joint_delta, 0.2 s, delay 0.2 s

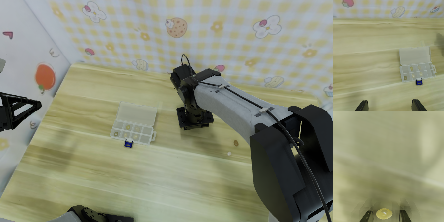R joints 33 122 88 -57 0 18, 329 -21 14, -2 -1 -100, 25 -97 1, 30. L joints 52 85 85 -81 43 57, 260 371 252, 61 -33 -72, -25 -94 22, 49. Camera 101 11 615, 41 10 -91, 11 -99 -6

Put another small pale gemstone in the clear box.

R501499494509499501497 L500500500500500500499
